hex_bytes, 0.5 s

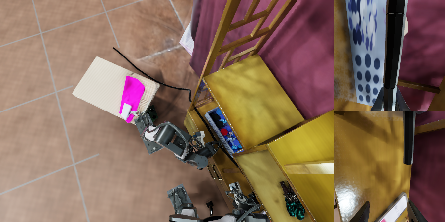R 395 1052 -108, 47 74 48, 69 -65 32, 51. L 281 1070 147, 84 15 52, 7 -98 17, 13. Camera 1526, 0 96 29, 100 0 0

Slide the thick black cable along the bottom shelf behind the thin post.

8037FD80380880480F70161B7B281A7B8812803FFF
